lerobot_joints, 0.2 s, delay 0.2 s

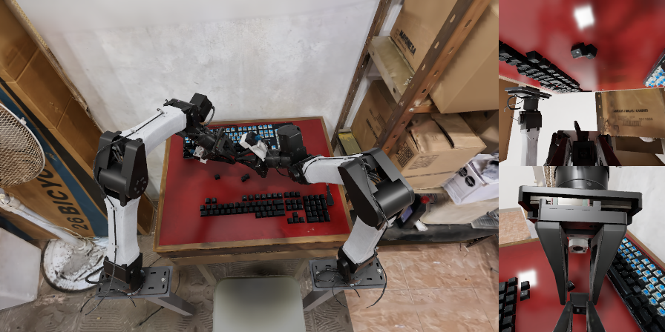R joints 27 99 46 26 -41 -21, 337 -11 128, 30 89 -34, 95 -30 4, 14. L joints -25 123 101 -61 49 -100, 344 15 121, -24 -72 -65, 95 -30 -1, 27. Camera -164 -28 853, 54 -1 -84, -4 -100 -1
{"right_j1.pos": 27.3, "right_j2.pos": 98.6, "right_j3.pos": 45.9, "right_j4.pos": 25.7, "right_j5.pos": -40.8, "right_j6.pos": -21.1, "right_grip.pos": 15, "left_j1.pos": -24.5, "left_j2.pos": 122.7, "left_j3.pos": 100.9, "left_j4.pos": -61.3, "left_j5.pos": 49.1, "left_j6.pos": -100.4, "left_grip.pos": 29}

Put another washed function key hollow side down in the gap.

{"right_j1.pos": 26.0, "right_j2.pos": 94.6, "right_j3.pos": 42.8, "right_j4.pos": 24.0, "right_j5.pos": -40.5, "right_j6.pos": -21.6, "right_grip.pos": 11, "left_j1.pos": -22.8, "left_j2.pos": 120.2, "left_j3.pos": 99.7, "left_j4.pos": -61.8, "left_j5.pos": 48.5, "left_j6.pos": -98.9, "left_grip.pos": 27}
